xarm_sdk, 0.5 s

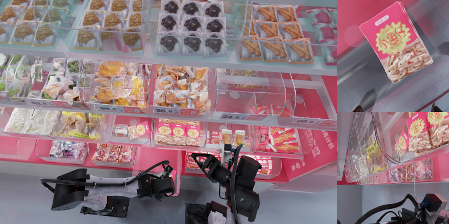R 162 -144 393, 57 74 -35, 0 -43 -90, 91. L 110 5 136, 31 -18 -93, -56 -83 -2, 61. Camera -89 -35 1065, 57 3 -82, 9 -100 2
right.set_servo_cartesian([162.2, -144.0, 392.8, -111.2, -14.2, -31.8])
right.set_gripper_position(844)
left.set_servo_cartesian([109.6, 5.4, 136.1, -178.7, -21.0, -34.3])
left.set_gripper_position(561)

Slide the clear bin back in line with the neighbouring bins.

right.set_servo_cartesian([162.2, -143.9, 392.8, -111.2, -14.2, -31.8])
right.set_gripper_position(848)
left.set_servo_cartesian([99.3, 7.0, 132.1, -171.2, -15.4, -56.0])
left.set_gripper_position(388)
